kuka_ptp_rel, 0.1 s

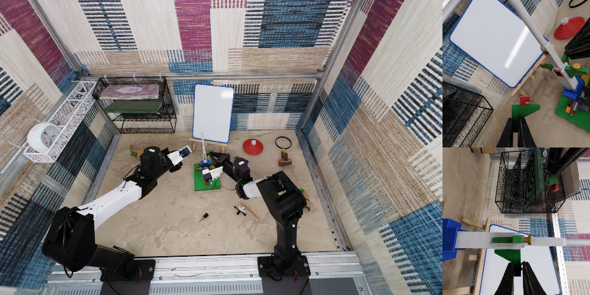R joints 27 112 49 63 -18 -92, 439 -25 165, 70 71 0, -2 2 100, 6. L joints -23 85 53 13 6 48, 423 108 217, 82 -47 -33, -55 -50 -67, 7. Camera -107 -65 902, 62 -1 -78, -2 -100 -1

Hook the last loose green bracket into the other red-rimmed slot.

R: PTP_REL {A1 -0.02, A2 0.05, A3 -0.01, A4 0.32, A5 -0.20, A6 0.02}
R: GRIP(19.2)
L: GRIP(0.0)
